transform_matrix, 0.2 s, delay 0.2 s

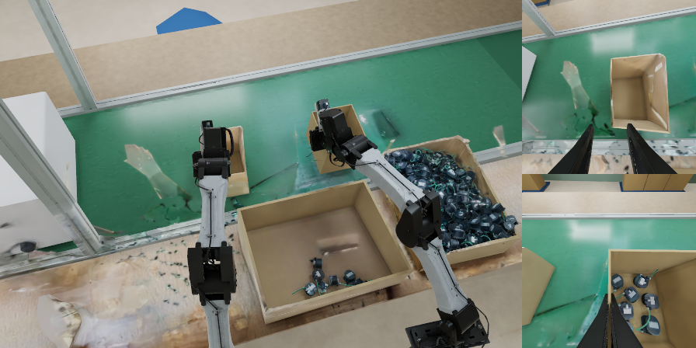R 634 -101 189, 81 5 -59, 5 -100 -1, 3. L 572 255 218, 68 11 -73, 2 -99 -13, 45. Camera -154 251 1205, 54 -12 -83, -21 -98 0
right matrix: 0.586 0.052 0.808 0.634 0.024 -0.999 0.047 -0.101 0.810 -0.008 -0.587 0.189; gripper: 0.003
left matrix: 0.736 0.020 0.677 0.572 -0.073 -0.992 0.108 0.255 0.673 -0.128 -0.728 0.218; gripper: 0.045

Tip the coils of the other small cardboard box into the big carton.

right matrix: 0.420 0.078 0.904 0.606 -0.047 -0.993 0.108 -0.111 0.906 -0.088 -0.413 0.303; gripper: 0.000
left matrix: 0.736 0.020 0.676 0.572 -0.072 -0.991 0.108 0.255 0.673 -0.129 -0.729 0.218; gripper: 0.046
